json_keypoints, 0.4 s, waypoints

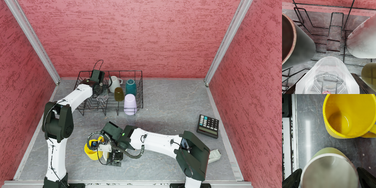R 151 81 95, 0 41 -91, 100 1 0, 98. L 553 199 93, 57 9 -81, 12 -99 -2, 69. Camera -107 -58 879, 63 -1 -78, 0 -100 1
{"right": {"points": [151.4, 31.2, 204.3, 91.9, 80.1, 94.9, 209.9, 81.6, 95.1]}, "left": {"points": [483.8, 188.1, 191.1, 558.1, 154.7, 92.5, 547.4, 242.8, 94.5]}}

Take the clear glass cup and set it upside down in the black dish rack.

{"right": {"points": [150.2, 29.3, 190.3, 89.3, 78.3, 81.5, 208.5, 79.4, 80.5]}, "left": {"points": [481.3, 190.8, 180.8, 553.9, 177.0, 83.3, 547.6, 224.4, 83.7]}}
